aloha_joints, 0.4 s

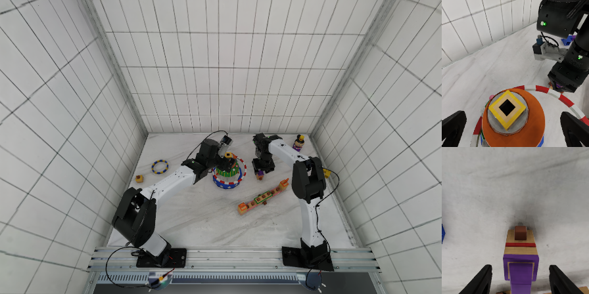R joints 25 127 106 -69 0 12, 403 -161 56, -1 0 -100, 13 -99 0, 56. L joints -33 90 66 -7 6 5, 389 31 223, 66 -54 -52, -65 -76 -2, 91. Camera -129 61 893, 65 0 -76, 0 -100 0
[-0.577, 1.573, 1.155, -0.130, 0.098, 0.080, 0.99, 0.441, 2.221, 1.842, -1.202, -0.003, 0.213, 0.61]

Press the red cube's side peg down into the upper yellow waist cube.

[-0.577, 1.573, 1.155, -0.130, 0.098, 0.080, 1.00, 0.438, 2.228, 1.808, -1.154, -0.003, 0.207, 0.60]
